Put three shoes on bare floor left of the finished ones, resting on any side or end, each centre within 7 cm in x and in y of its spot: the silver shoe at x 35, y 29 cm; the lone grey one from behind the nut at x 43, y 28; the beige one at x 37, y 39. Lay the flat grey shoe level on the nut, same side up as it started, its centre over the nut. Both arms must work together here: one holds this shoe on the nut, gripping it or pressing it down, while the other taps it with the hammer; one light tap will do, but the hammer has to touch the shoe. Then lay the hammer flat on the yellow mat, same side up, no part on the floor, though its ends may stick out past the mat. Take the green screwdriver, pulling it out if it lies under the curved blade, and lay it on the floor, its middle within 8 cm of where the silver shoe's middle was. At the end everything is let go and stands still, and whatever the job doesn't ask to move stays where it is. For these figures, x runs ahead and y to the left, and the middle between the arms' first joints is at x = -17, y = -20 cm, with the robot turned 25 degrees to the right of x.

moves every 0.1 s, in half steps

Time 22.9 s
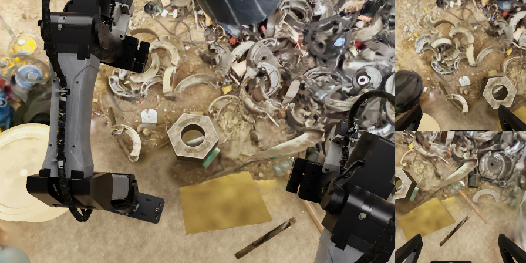C568 R559662291511589544597500475093 L459661363509588546597502476093

L497536486494488500461
L491574471487476501461
L489616450481466501480
L488630442483462500500
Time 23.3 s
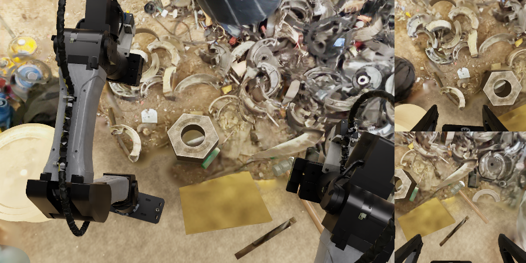C568 R559662291511589544597500475093 L458676357505593536599501484055

L490636440485458501500
L489640444485456501500
L489636444486454503500
L488634440484452504500
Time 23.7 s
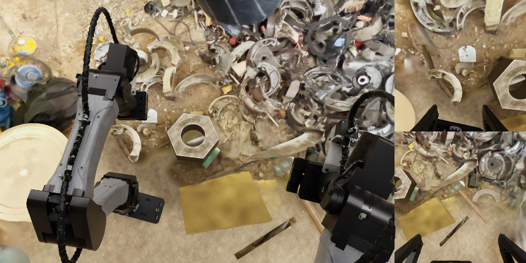C568 R559662291511589544597500475093 L457702343498597522600502502055

L488612440485452506500
L490592442485450506500
L492548469493462505500
L493518488500474504500
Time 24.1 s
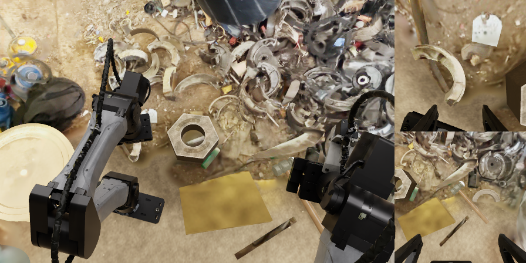C568 R559662291511589544597500475093 L456717334492599512598505521055

L494498500503486503500
L495498498501492504500
L493498494500496504500
L493498492
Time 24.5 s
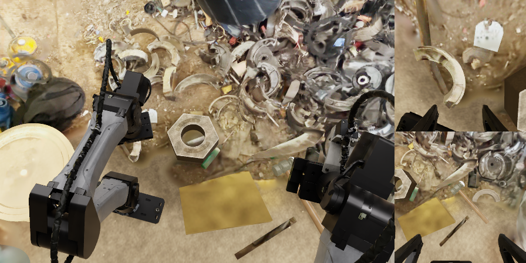C568 R559662291511589544597500475093 L456717335491599514597505525055

L495498493
L498500494
L498500494
L498500494
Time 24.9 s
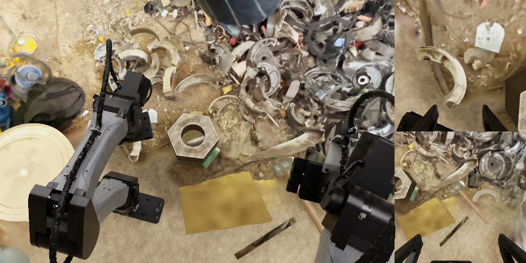C568 R559662291511589544597500475093 L455717335490598514596506526055

L498500494
hold
hold
hold
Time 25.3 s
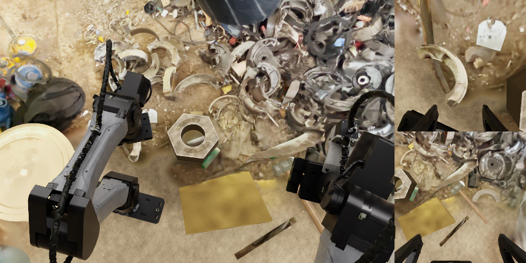C568 R559662291511589544597500475093 L455717334490599513596507526055

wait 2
L501528513504500499500
L499556524506498498500
L496576523
L497576527504498499500
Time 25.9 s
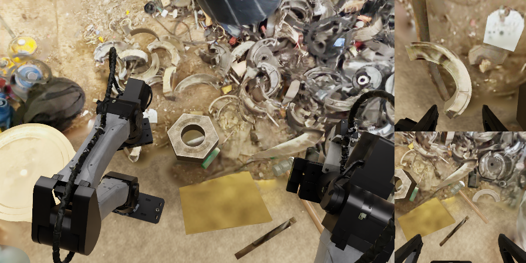C568 R559662291511589544597500475093 L454726333489599510596508527055

L499560524506500498500
L499546520506502498500
L500526517506502498500
L501514515
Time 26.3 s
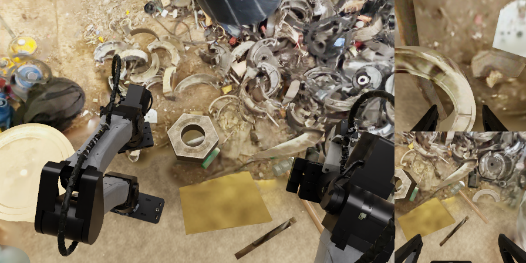C568 R559662291511589544597500475093 L454733334489599511596508527055

L503504514
L501504508
L502504506
L501504504
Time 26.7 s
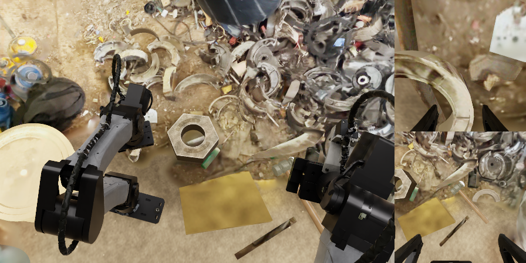C568 R559662291511589544597500475093 L454733335489599512596508527055

L501504502
hold
hold
hold
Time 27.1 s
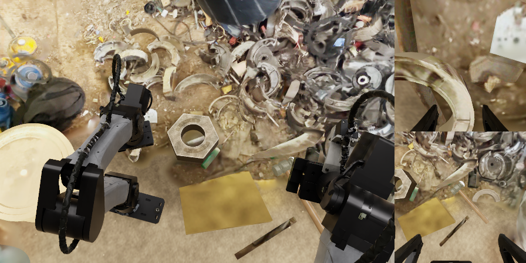C568 R559662291511589544597500475093 L454733336489599512596508526055

hold
L502500499499500498460
L502500499500500500460
L502500499500500500465
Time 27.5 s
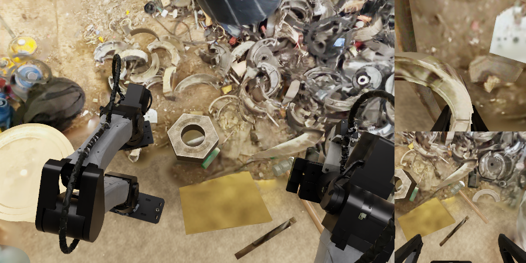C568 R559662291511589544597500475093 L454733336489599512596507526026

L502500499500500500476
L500500500500500500476
L500500500500500500476
L497478493496500501490
L494458485493500503490
L496418484492508501490
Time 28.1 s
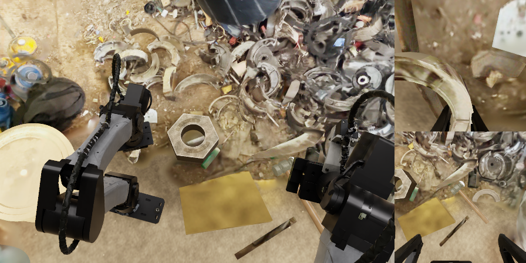C568 R559662291511589544597500475093 L454731334489599509596508526026

L499384492496518500490
L497348514500528496490
L491334521500536496490
L462360558500540496490
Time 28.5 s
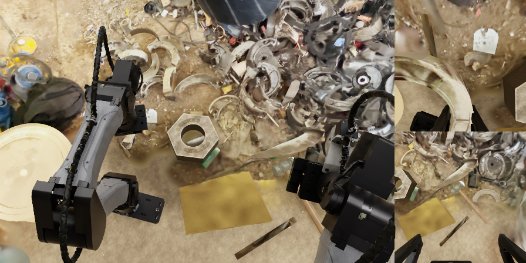C568 R559662291511589544597500475093 L453709339493599513599505516026

L439392592501546497490
L418444615497550499490
L414470632502556499490
L413482636506558498490
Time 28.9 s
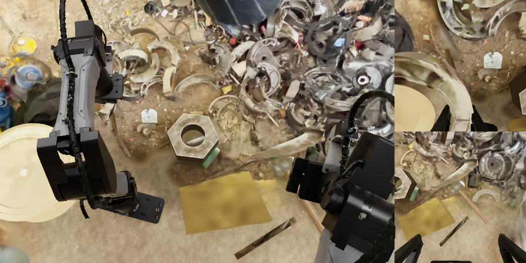C568 R559662291511589544597500475093 L439702356497600507600503500026

L412478643509558496490
L411476648511556496490
L412476643509554495490
L411478642509554495490
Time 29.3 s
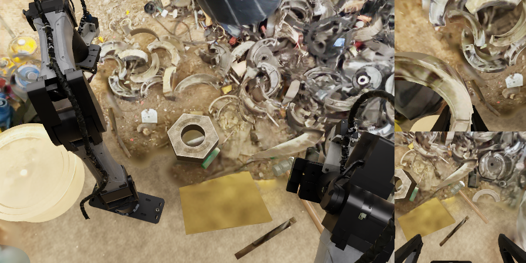C568 R559662291511589544597500475093 L423702381502600509597501477026

L412480639509552495490
L418514632515550499490
L428548620519550499490
L461588571511550496490
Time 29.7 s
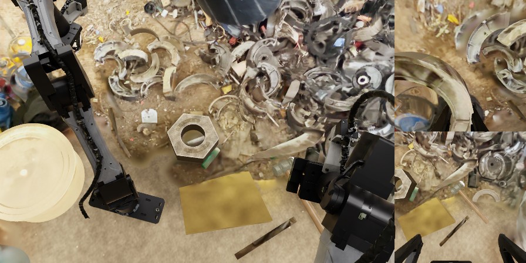C568 R559662291511589544597500475093 L409709402504599513590502457026

L481608546509550495490
L496598523509542495490
L501586519511536496490
L500560522512524498490
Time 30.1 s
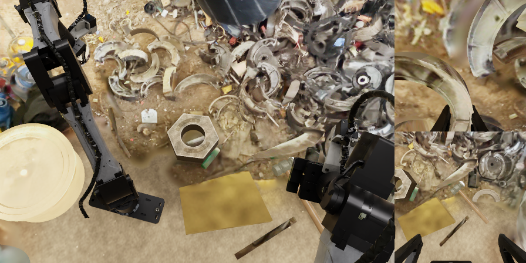C568 R559662291511589544597500475093 L408727402510599508580497441026

L498542522513514499490
L498528518510508498490
L501524513507504497490
L502512510506502498518
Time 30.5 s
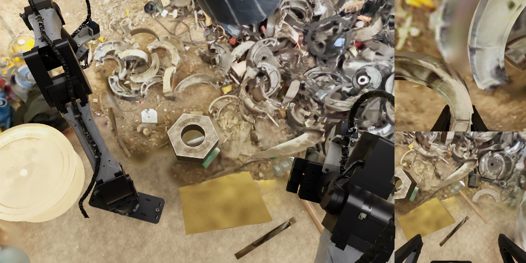C568 R559662291511589544597500475093 L408733403510599509578498438026

L501508508506502498518
L502508506504502499516
L501502504
L503500503
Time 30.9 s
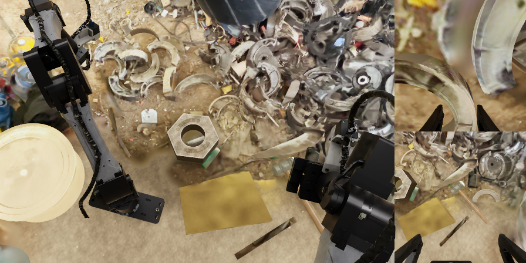C568 R559662291511589544597500475093 L408734404509599511578499438042

L503498503
L505498502
L505498502
L505498502
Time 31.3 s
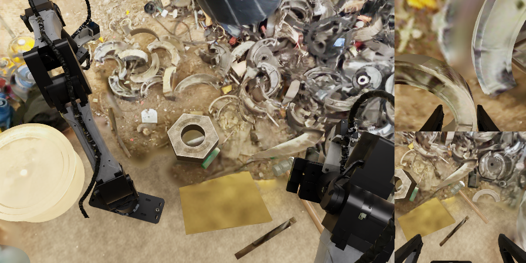C568 R559662291511589544597500475093 L408734404510599511578500437042

hold
hold
hold
hold
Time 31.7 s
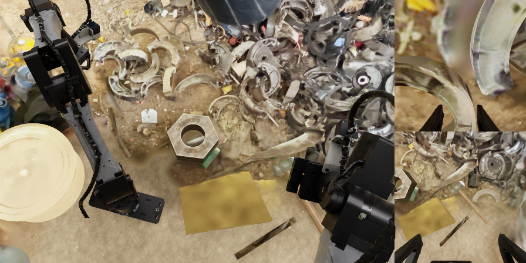C568 R559662291511589544597500475093 L408734404510599512578499437042

hold
L502478493497500499500
L504456488
L513426491498492501500
L520400497504482505500
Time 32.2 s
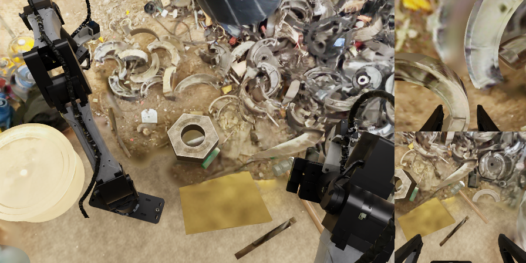C568 R559662291511589544597500475093 L409731402512599509578496438042

L562398493510458509512
L602404491513438512512
L645432481511422511507
L654456483513412510500
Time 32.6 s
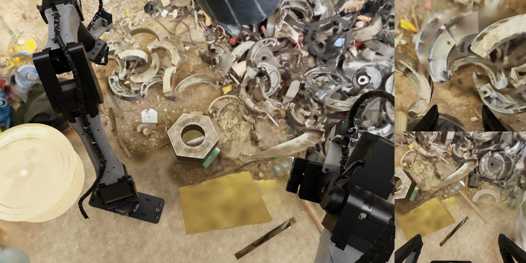C568 R559662291511589544597500475093 L428719398506599513590500457054

L650476483512404508500
L643480481514398508500
L639476483520394507500
L638472481522392507500
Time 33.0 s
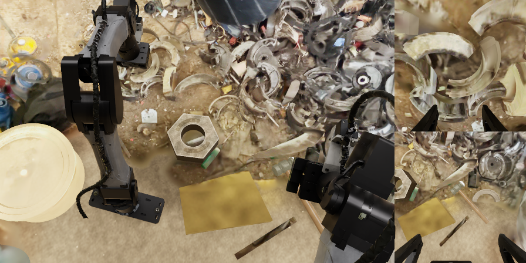C568 R559662291511589544597500475093 L456718391499599514600502494054

L638472479526392505500
L636472480527390504500
L636476475529390504500
L636474473529390502500
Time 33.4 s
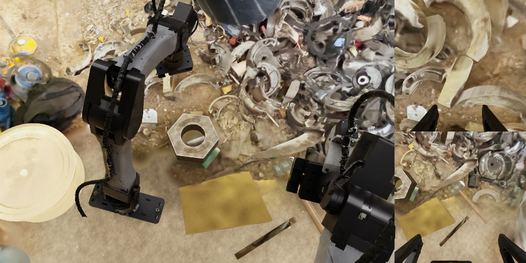C568 R559662291511589544597500475093 L484716385491598519594502535054

L631474479532392500500
L628480483532392500500
L609490483532394499500
L594492489532394494500
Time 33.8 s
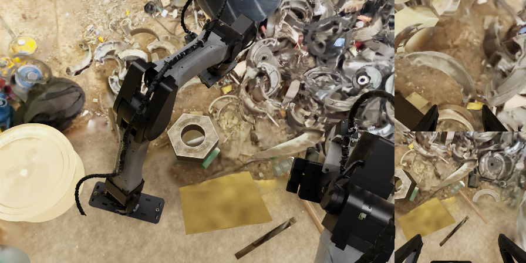C568 R559662291511589544597500475093 L510714380486596525570492571054

L542492497527418498500
L501490504520444503500
L475490503514466508500
L473490508510480509500
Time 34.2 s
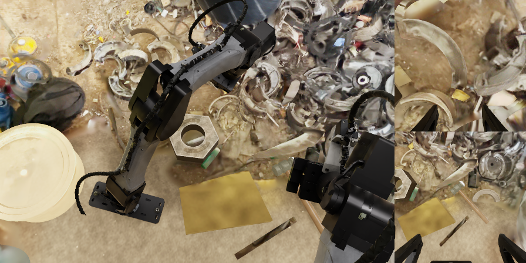C568 R559662291511589544597500475093 L516714378482595527550485585054

L478490511508488510500
L480492510508492510500
L483492511507494508500
L488496509505496507500
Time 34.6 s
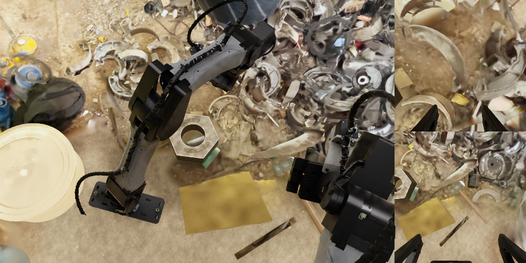C568 R559662291511589544597500475093 L514713379478593529547484587054

L493498505
L497500503
hold
L500504500
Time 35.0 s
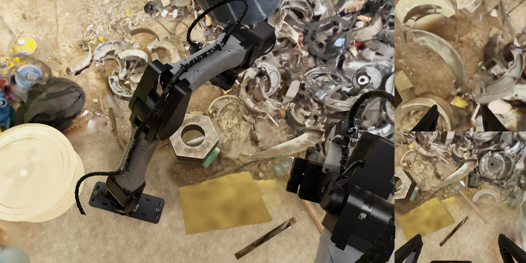C568 R559662291511589544597500475093 L513712380477593530546484587054

hold
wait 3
L499528513503500501500
L495556526505500502500
L490576530506500504500
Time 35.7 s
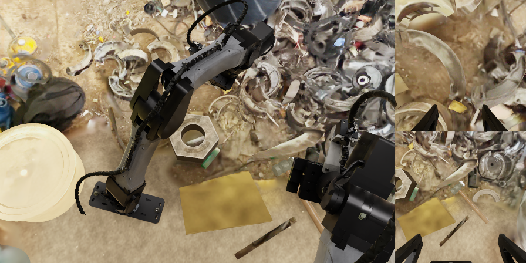C568 R559662291511589544597500475093 L512716381476592530546483587054

L485588527502502506500
L489572521501502504500
L491554516501504504500
L495530510
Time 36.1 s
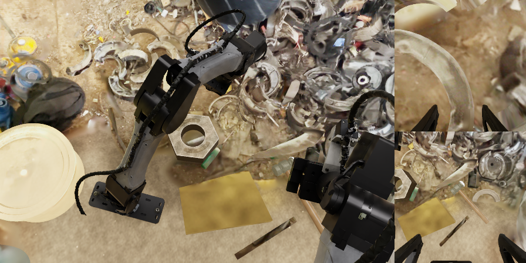C568 R559662291511589544597500475093 L509727383473592528546487588054

L499518509
L499510509
L499510509
L501510508
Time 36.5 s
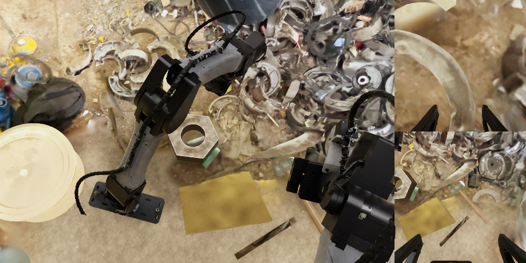C568 R559662291511589544597500475093 L509727383472592528547487587054

L501510508
L501508508
L500506506
L500504506
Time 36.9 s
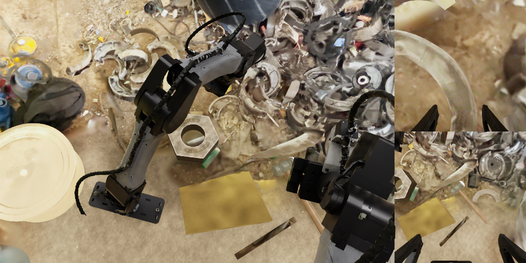C568 R559662291511589544597500475093 L509729383472592529548487587054

L500500504
L500500504
L500500504
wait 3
L500500504502498499460
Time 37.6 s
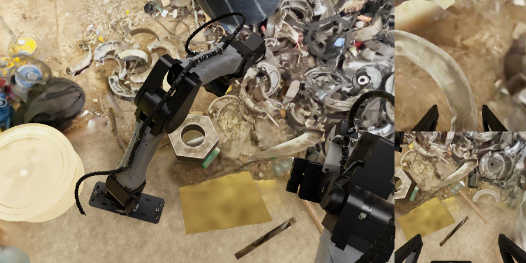C568 R559662291511589544597500475093 L509729384473591530548486587045

L500500504502498499460
L498500494498498501465
L500498494498500501473
L500498494498500501473
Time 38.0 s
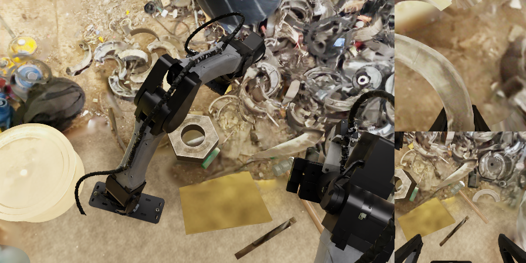C568 R559662291511589544597500475093 L509729385473591531547485587028

L500498496498500501473
L491472493498500505490
L481446490498500511490
L480404486494506513490
L480366488492512514490
L471332503495518510490
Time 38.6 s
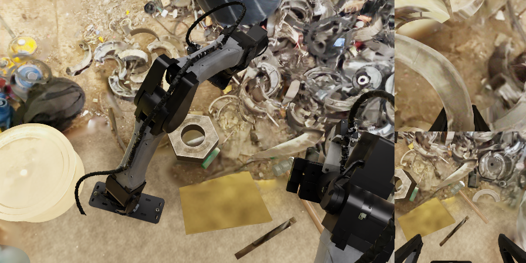C568 R559662291511589544597500475093 L509719386471591530549487586028

L457310510495524508490
L409342537497526508490
L372374558498528507490
L341424566493530509490
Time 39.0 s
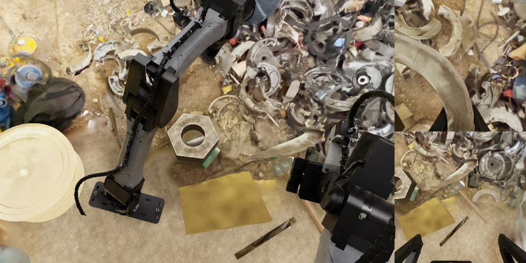C568 R559662291511589544597500475093 L496701397472590533555487583028

L341450570492534507490
L355462573493540505490
L369462576496544501490
L375456587505546502490
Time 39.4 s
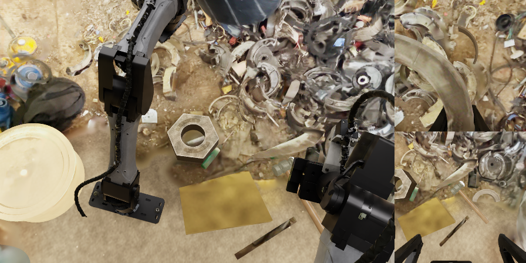C568 R559662291511589544597500475093 L467700409471592528562496578028

L376452601513546501490
L376458612521546505490
L376464617526546507490
L375470615528546513490
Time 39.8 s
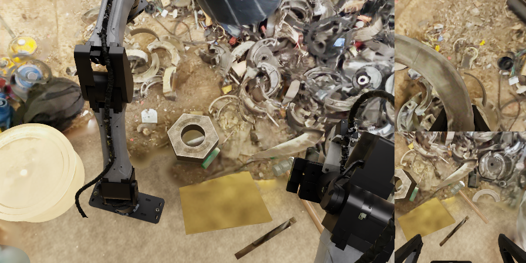C568 R559662291511589544597500475093 L441699423473590535572494569028

L375466619532544516490
L400506607523544515490
L423548594511542513490
L469584564498540507490
